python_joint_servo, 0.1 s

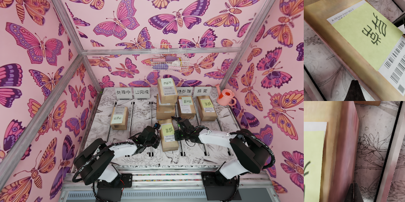R joints 39 90 39 -7 0 27, 273 -86 29, 39 33 -86, 25 -94 -25, 0. L joints -46 85 30 10 5 -14, 237 40 53, 42 -57 -70, -61 -75 25, 0. Camera -98 80 887, 62 0 -78, -1 -100 -1
right.servo_j([0.674, 1.578, 0.685, -0.122, -0.005, 0.468])
right.gripper.move(0.000)
left.servo_j([-0.799, 1.479, 0.518, 0.171, 0.088, -0.246])
left.gripper.move(0.000)

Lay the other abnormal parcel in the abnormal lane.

right.servo_j([0.688, 1.586, 0.691, -0.116, -0.003, 0.478])
left.servo_j([-0.815, 1.498, 0.539, 0.174, 0.078, -0.257])
